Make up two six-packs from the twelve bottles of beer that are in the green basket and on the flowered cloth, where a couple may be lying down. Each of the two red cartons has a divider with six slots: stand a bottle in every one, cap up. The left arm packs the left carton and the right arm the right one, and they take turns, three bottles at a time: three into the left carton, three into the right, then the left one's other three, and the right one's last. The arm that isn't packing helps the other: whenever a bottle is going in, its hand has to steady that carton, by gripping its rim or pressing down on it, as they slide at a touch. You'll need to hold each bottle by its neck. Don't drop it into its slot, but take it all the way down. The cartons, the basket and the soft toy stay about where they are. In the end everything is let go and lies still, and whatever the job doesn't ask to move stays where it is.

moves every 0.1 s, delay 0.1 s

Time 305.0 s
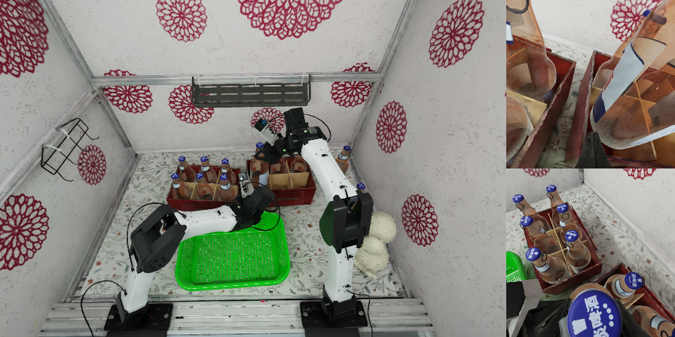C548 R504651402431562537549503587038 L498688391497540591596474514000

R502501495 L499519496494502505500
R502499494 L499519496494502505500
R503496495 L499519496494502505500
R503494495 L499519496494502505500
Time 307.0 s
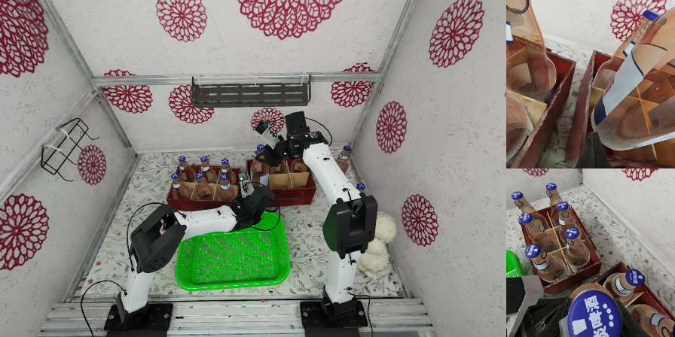C548 R505652400431561539550500587038 L498688391497540591596474514000

L499519496494502505500
R498504505501499501490 L499519496494502505500
R498507508503499501490 L499519496494502505500
R497518509503499501490 L499519496494502505500
R497529508503499501490 L499519496494502505500
R498538505 L499519496494502505500
R498537503 L499519496494502505500
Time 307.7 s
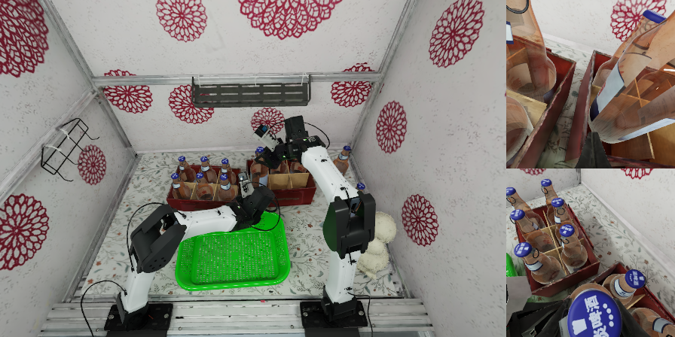C548 R505658402431560540550500587038 L498688391497540591596474514000

R498531502503499501490 L499519496494502505500
R498527503504499501490 L499519496494502505500
R499520503504499501490 L499519496494502505500
R499517502503499501490 L499519496494502505500
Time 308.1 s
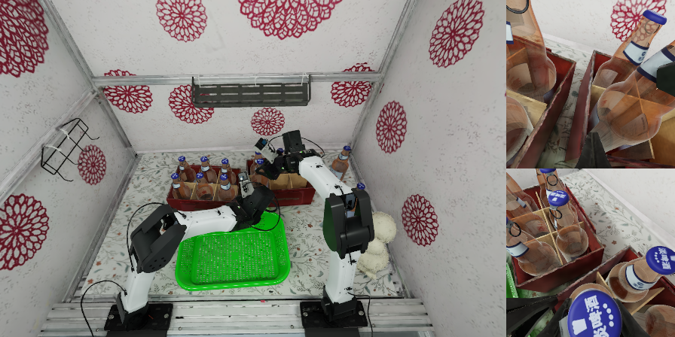C548 R505672401431562538550502587038 L498688391497540591596474514000

R499513501 L499519496494502505500
R499513501 L499519496494502505500
R499513499501500500490 L499519496494502505500
R500513498500500500490 L499519496494502505500
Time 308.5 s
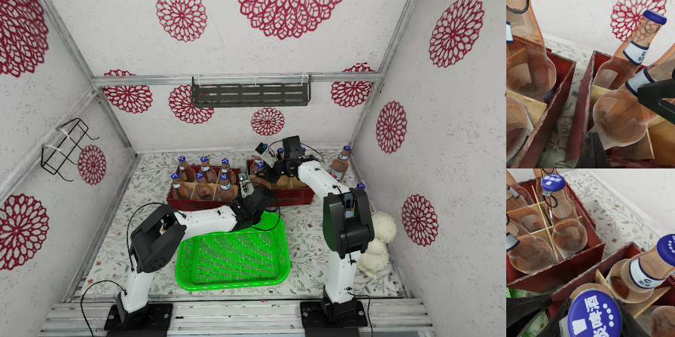C548 R505676402431561539550500587038 L498688391497540591596474514000

R503521495495500498490 L499519496494502505500
R506531491491501496490 L499519496494502505500
R506531490491501495526 L499519496494502505500
R506530489491500495526 L499519496494502505500
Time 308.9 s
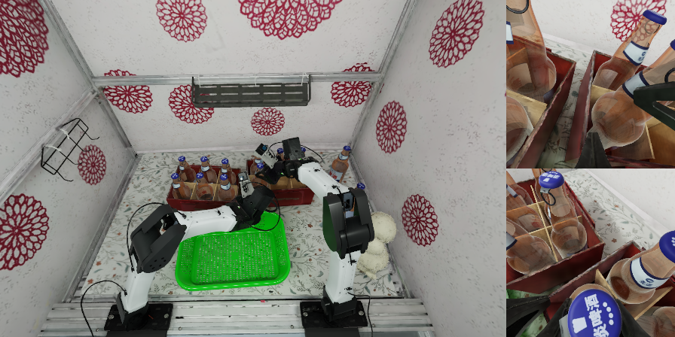C548 R505677402431560540550500587039 L498688391497540591596474514000

R515511483493499497524 L499519496494502505500
R525500473491498497500 L499519496494502505500
R530491470488499496500 L499519496494502505500
R535489473485502494500 L499519496494502505500
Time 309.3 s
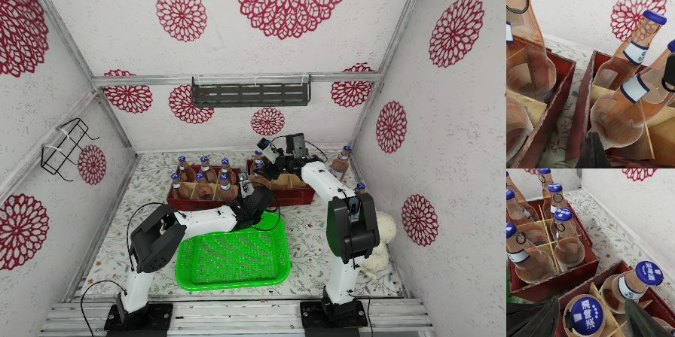C548 R506664402426551545548491588063 L498688391497540591596474514000

R539509483480509492500 L499519496494502505500
R544532490475516491500 L499519496494502505500
R541554492471517491500 L499519496494502505500
R546564498469521491500 L499519496494502505500
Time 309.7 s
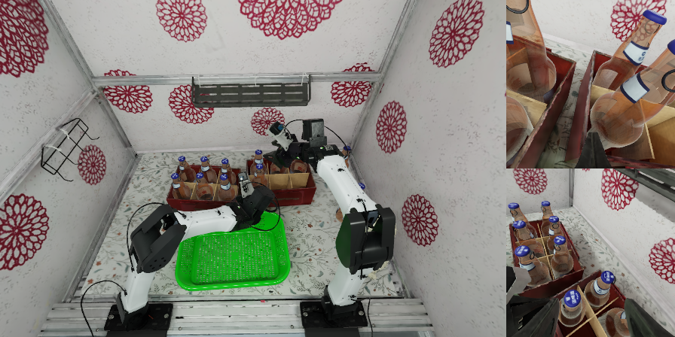C548 R515646402428545553552484584063 L498688391497540591596474514000

R536563496471517492500 L499519496494502505500
R541560499472521492500 L499519496494502505500
R537558497473519493500 L499519496494502505500
R545557499473523493500 L499519496494502505500
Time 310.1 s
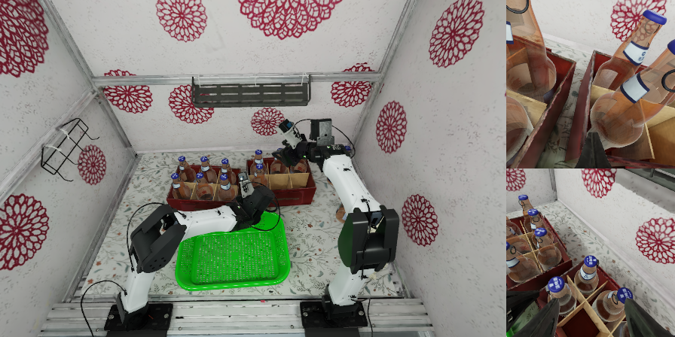C548 R523647405436548560563488577063 L498688391497540591596474514000

R552555500474525494500 L499519496494502505500
R548554499474523494500 L499519496494502505500
R550554499475524495500 L499519496494502505500
R551555499475525495500 L499519496494502505500
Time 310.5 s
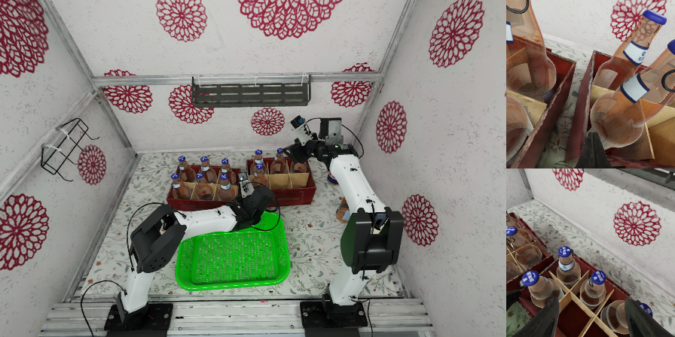C548 R535647409447550569576491565063 L498688391497540591596474514000

R545556497475522496500 L499519496494502505500
R549556497475524496500 L499519496494502505500
R551555498476525497500 L499519496494502505500
R546555496476523497500 L499519496494502505500
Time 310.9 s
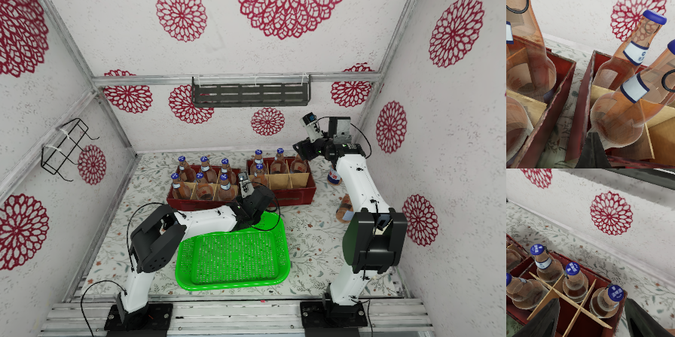C548 R545647412459551576586493551063 L498688391497540591596474514000

R549557497476524498500 L499519496494502505500
R552557497476525498500 L499519496494502505500
R542559495476521498500 L499519496494502505500
R534561494476517498500 L499519496494502505500
